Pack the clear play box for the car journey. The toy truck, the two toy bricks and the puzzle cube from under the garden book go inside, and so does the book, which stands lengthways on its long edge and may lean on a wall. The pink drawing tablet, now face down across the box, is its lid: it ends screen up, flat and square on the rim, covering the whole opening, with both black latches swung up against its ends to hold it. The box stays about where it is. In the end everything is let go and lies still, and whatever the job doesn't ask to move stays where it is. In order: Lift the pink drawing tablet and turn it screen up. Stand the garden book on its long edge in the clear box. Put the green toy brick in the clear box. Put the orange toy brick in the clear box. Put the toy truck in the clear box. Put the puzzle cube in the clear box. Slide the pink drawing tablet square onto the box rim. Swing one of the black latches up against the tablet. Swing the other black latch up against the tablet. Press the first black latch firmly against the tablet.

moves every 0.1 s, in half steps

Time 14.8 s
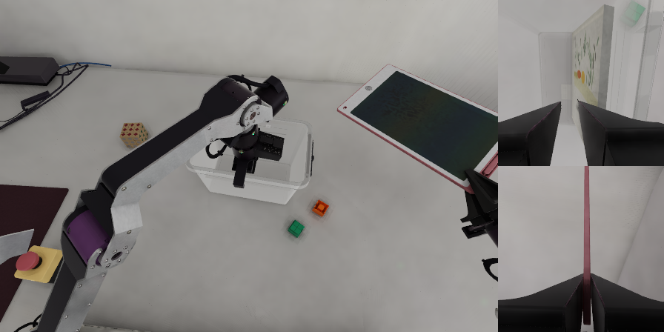C560 R594592304482499598510600503006 L499624330503599517481517403020

R506504497493496529495 L493500493498500504500
R506504497494496527495 L491500493500498504500
R504504500495498514495 L491504493
R504504500 L491510491496500504500
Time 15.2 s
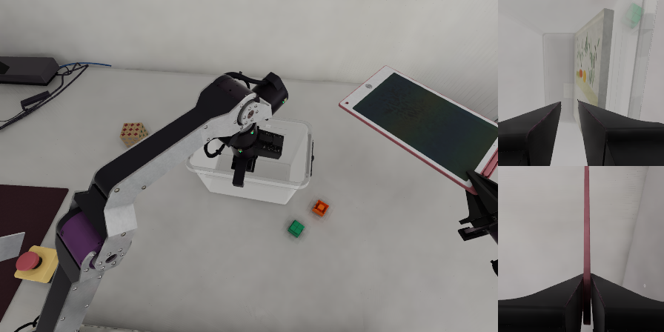C560 R594592303480499598496600500006 L499621330504598519482519404020

R504504500 L493516491495500507500
R504502500 L491518493495500507500
L493518493494500505500
L491516493494500505500
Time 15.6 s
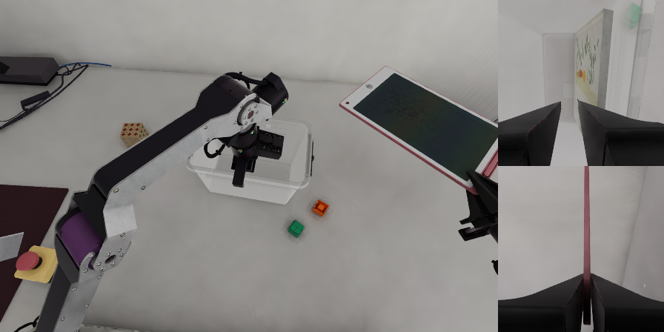C560 R594592303480500598496600499006 L499622330504598518482519403020

L493514495494500505500
L496510496
L498506498
hold
